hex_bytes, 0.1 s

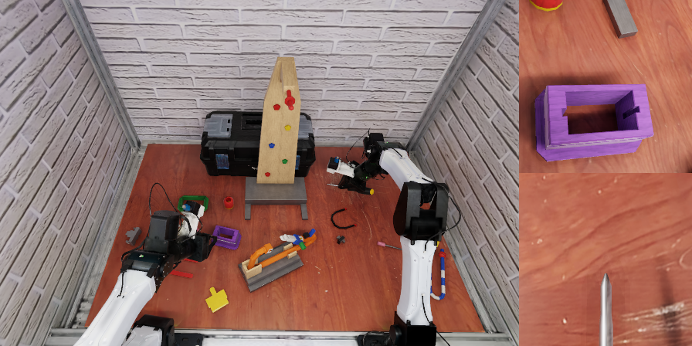R 310 843 624, -43 89 16, 28 -4 96, 5. L -143 764 375, 44 68 58, 90 -29 -34, 46. Camera 887, 1 78 63, 100 -1 0

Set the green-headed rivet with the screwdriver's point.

7E07FC82F80B806801FFF7FE77B7EE8677C27447D4
